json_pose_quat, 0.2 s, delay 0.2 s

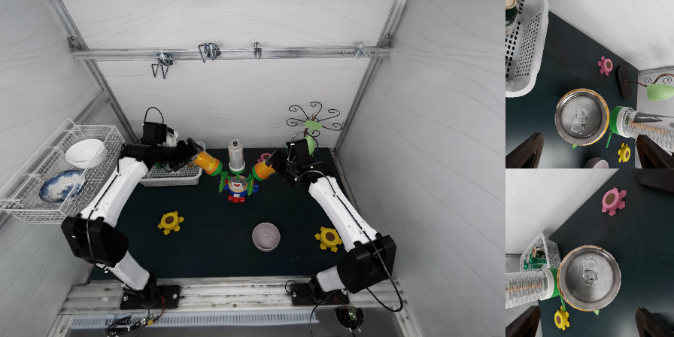R 382 -158 276, 66 34 -67, -30 -70 -65, 87. L 437 166 294, 59 -48 -65, 11 -76 65, 88. Camera -135 -60 882, 65 -1 -76, -2 -100 0
{"right": {"position": [0.382, -0.158, 0.276], "rotation": [0.285, -0.873, 0.266, -0.292], "gripper": 0.087}, "left": {"position": [0.437, 0.166, 0.294], "rotation": [0.313, 0.896, 0.155, 0.274], "gripper": 0.088}}

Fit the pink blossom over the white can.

{"right": {"position": [0.348, -0.204, 0.282], "rotation": [0.224, -0.901, 0.117, -0.353], "gripper": 0.089}, "left": {"position": [0.427, 0.173, 0.299], "rotation": [0.310, 0.900, 0.150, 0.269]}}
